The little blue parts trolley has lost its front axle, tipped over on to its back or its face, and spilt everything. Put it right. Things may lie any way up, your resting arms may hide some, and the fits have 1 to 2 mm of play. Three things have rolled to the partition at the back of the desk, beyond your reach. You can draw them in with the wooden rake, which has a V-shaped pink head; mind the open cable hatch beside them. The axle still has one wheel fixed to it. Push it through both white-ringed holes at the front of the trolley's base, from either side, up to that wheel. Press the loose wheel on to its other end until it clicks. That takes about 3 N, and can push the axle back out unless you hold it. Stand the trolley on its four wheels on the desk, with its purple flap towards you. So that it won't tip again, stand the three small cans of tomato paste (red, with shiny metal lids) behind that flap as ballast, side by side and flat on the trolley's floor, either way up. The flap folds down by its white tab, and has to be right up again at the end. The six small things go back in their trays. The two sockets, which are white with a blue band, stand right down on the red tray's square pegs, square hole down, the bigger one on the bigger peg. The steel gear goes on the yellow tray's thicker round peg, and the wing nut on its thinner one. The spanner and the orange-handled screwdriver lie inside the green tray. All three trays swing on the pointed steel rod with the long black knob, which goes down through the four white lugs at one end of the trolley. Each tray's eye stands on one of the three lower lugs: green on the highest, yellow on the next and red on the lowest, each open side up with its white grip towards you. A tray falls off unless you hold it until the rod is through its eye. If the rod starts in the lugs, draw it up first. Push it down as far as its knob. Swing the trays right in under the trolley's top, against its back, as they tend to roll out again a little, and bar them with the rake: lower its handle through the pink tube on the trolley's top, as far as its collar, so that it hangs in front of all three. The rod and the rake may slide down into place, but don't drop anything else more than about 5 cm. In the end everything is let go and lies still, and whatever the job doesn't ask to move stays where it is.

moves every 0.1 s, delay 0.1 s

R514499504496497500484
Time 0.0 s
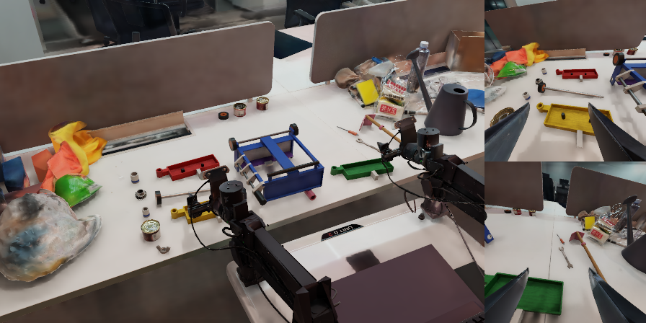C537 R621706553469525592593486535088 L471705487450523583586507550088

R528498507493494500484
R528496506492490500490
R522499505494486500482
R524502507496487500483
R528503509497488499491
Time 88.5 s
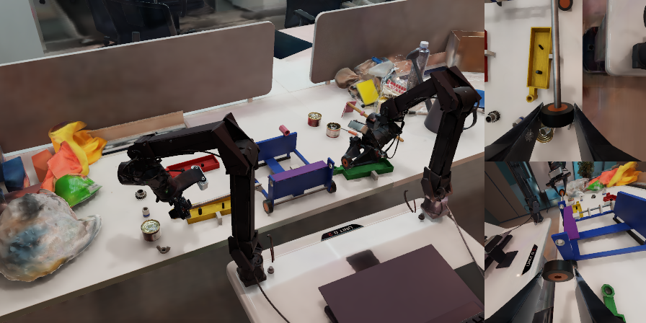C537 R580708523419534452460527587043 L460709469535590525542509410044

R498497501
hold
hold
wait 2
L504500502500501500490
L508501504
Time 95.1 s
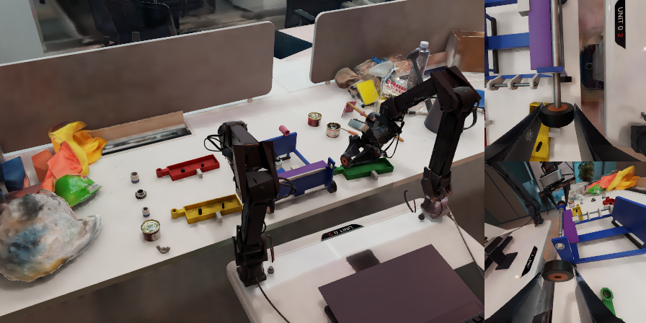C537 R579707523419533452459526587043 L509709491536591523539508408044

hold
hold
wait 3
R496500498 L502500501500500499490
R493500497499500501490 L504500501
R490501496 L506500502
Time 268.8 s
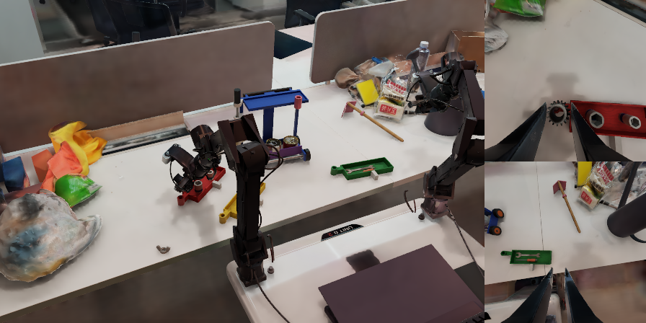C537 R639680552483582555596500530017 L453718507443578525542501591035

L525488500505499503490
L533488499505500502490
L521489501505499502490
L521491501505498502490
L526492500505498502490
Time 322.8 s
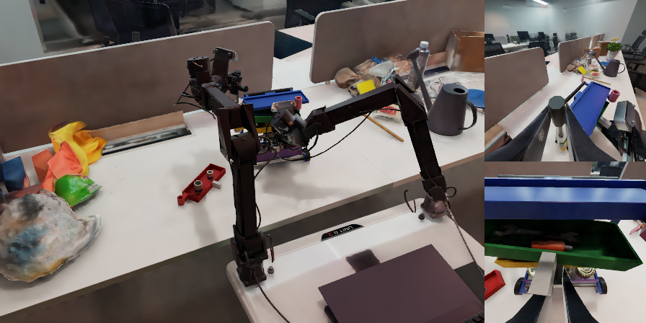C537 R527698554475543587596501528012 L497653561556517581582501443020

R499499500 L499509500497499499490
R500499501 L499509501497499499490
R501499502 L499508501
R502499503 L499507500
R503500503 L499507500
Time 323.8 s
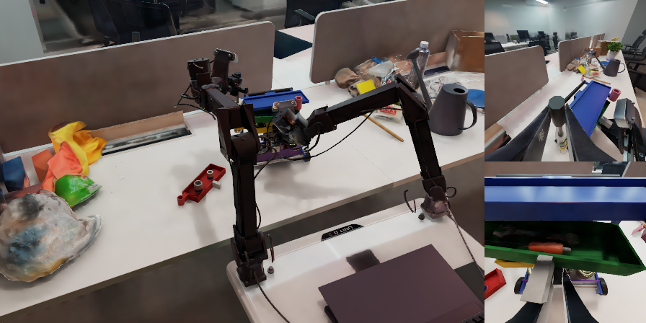C537 R527698554473544586596502529012 L497654561556517581582500443020

R505499498502502499490 L500504500
R504499499502502499490 L499504501
R503498500502502499490 L499504501
R502498500502502499490 L499503501
R501498501502502499490 L499503501
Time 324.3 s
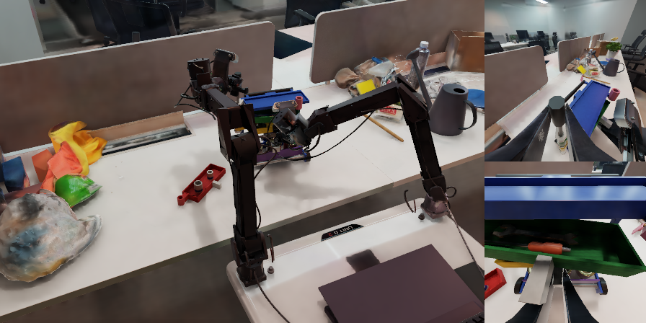C537 R527698554473544586596502529012 L497654561556517581582500443020

R501498501502502499490 L499503501
R501499501502502499490 L498503501
L498503501
L499502501
L500503501
L499502500
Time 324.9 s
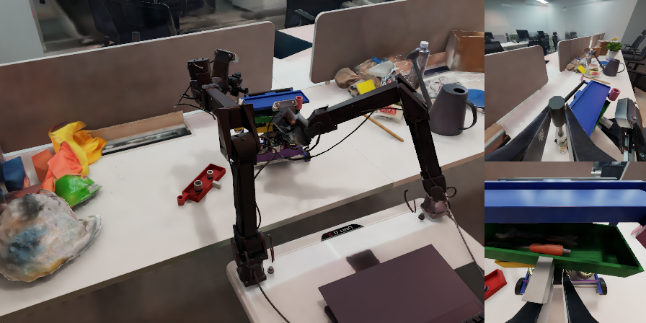C537 R527697554474543586596501529012 L497654561556518581582500443020

L499502500
hold
hold
hold
hold
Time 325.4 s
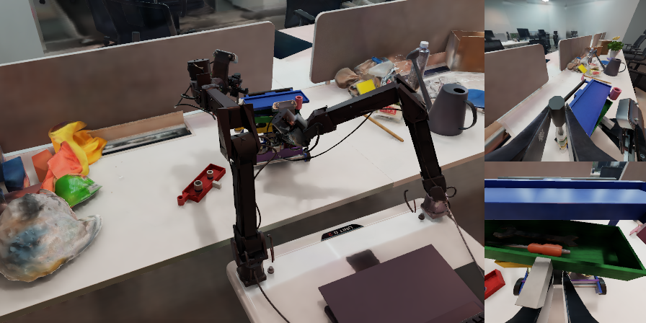C537 R527698554475543587596500528012 L496656561555520581583499444020

L501495499
L501494499
L501494499
L501494499
L501495499
R499499500 L501495499
R498499501 L501495499
R497499501 L501496500
R496500502 L501496500
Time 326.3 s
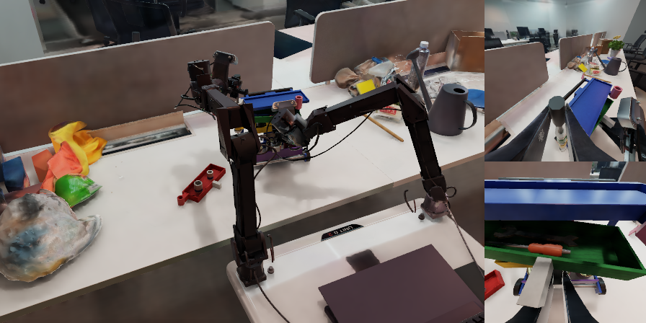C537 R527697554475542587596500528012 L496656561555520581583499444020

R497501502 L502496499
R497501502 L502496499
R499501501 L502496499
R500501501 L502496499
L502497499
R501501500 L502497499
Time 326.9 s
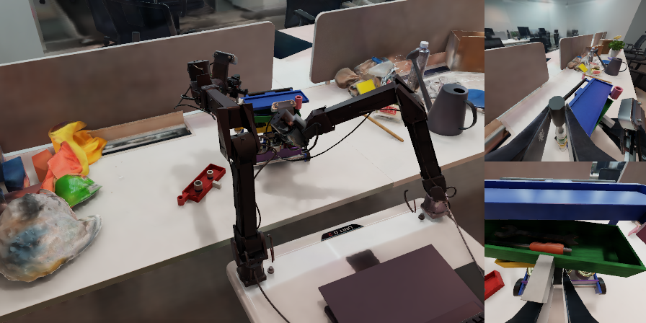C537 R527697554475542587596500527012 L496656561555520581583499445020

R501500498 L502497499
R501500497 L502497499
R501500497 L502497499
R501500497 L501497500
R501500497 L500498500
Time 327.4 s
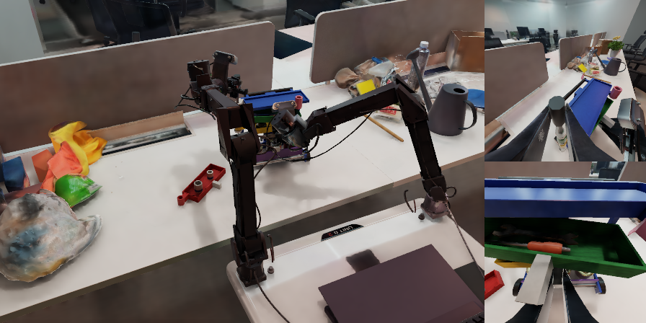C537 R527698554475542587596500527012 L496656561555519581583498444020

R500500498 L500498500
R499500497 L500498500
R497499497 L500498500
R497499498 L500498500
R497501499
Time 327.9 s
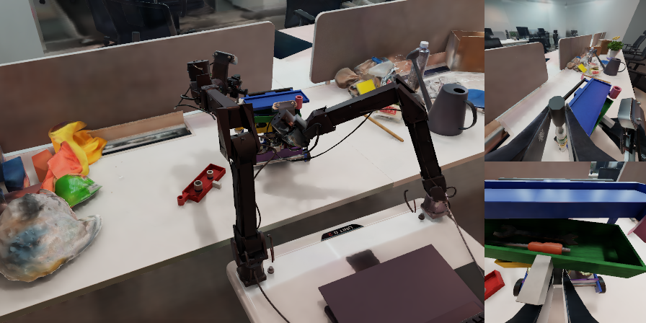C537 R527697554476542588596500527012 L496656561555519581583498444020

R497503500
R498503502
R498503501
R497503500
R497503500
R497503500
R497503499
R497503499
R497503499
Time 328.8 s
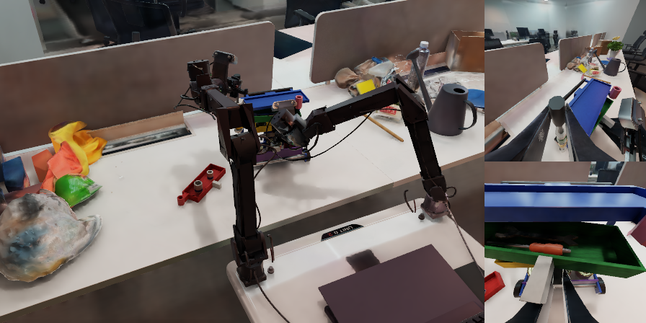C537 R527696554476541588596500527012 L496655561555519581583499444020

R497503499
R498502498
R499501499
hold
hold
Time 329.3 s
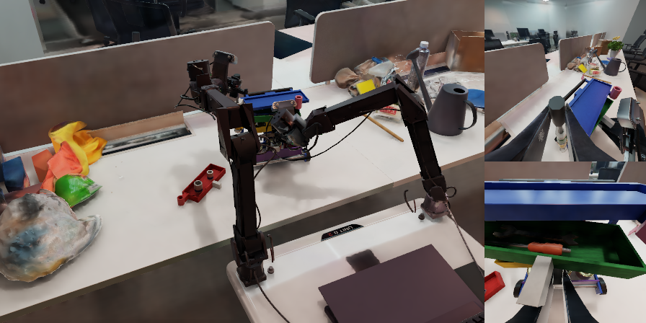C537 R527697554475542587596501527012 L496655561555519581583499444020

R499501499499499500523
R499500499499499500523
R500501499499499500518
R502501499
hold
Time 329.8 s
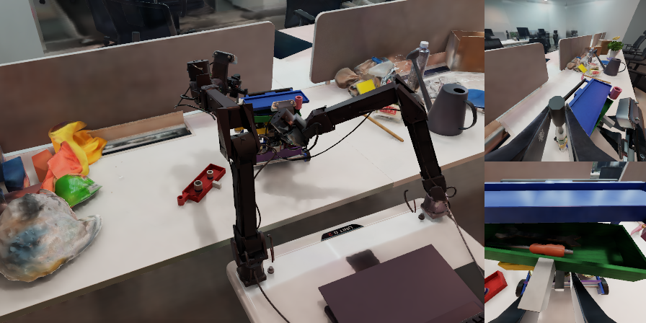C537 R526697554474542587596502528033 L496655561555519581583499444020

R502501500
hold
R505494487
R509487474501501499500
R507488477
R500495479502496500500
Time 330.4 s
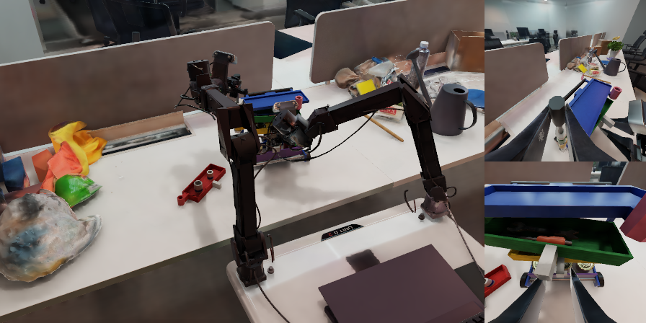C537 R528694546473543586595500530033 L496655561555519581583499444020

R493500476502491501500
R481505476502487501500
R469510474501484501500
R471512482500486501500
R471516484500486500500
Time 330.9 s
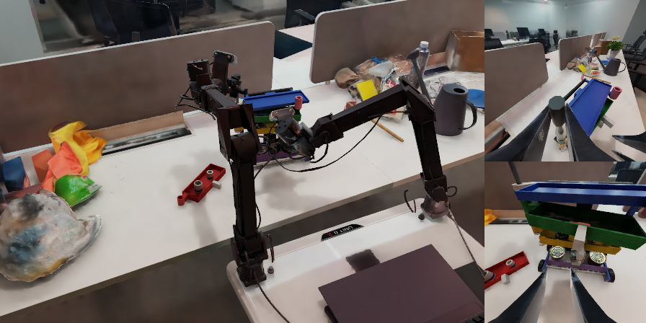C537 R520697537458541581589501546033 L496655561555519581583499444020

R468517483501485500500
R467517482501485500500
R466517482501484500500
R465516483501484500500
R465514483501485501500
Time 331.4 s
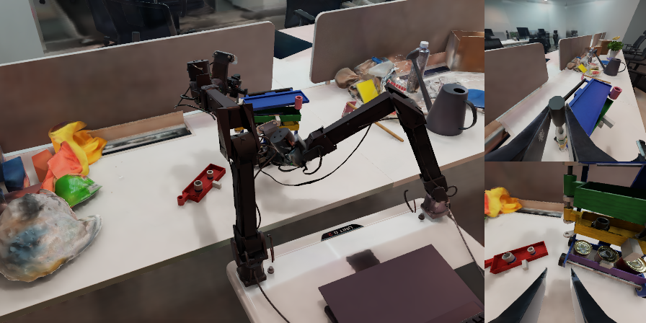C537 R506705530441542569576500565033 L496655561555519581583499444020

R465515483501485501505
R465516484501485501505
R468515486501486501500
R478509491500490502500
R482507494500491502500
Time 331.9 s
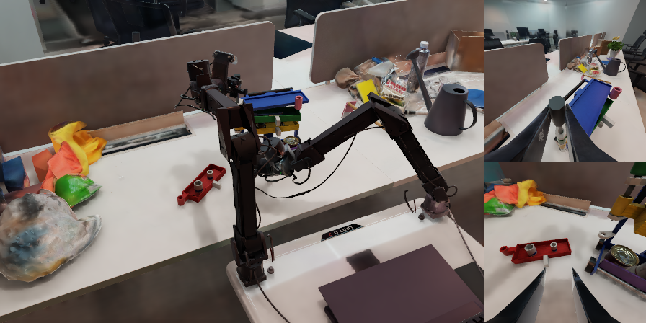C537 R493713523428542555561500580037 L496655561555519581583499444020

R483507496500492502500
R483509496501493501500
R486508496501494501500
R488505496500495501500
R490504497500495501500
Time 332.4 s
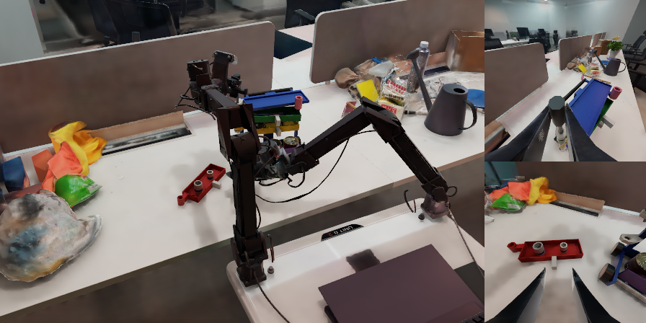C537 R487716522423542548553500585037 L496655561555519581583499444020

R491504498500496501500
R491505498500496501500
R491505498500496501500
R492503498500497502500
R495502498
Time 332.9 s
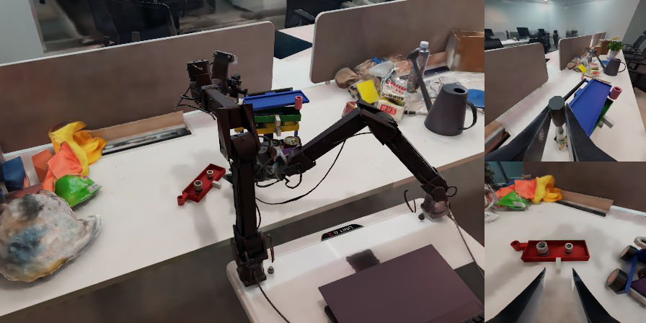C537 R485718521420542544548500588037 L496655561555519581583499444020

R496500499
R497500499
R497500499
R497500499
R498500499
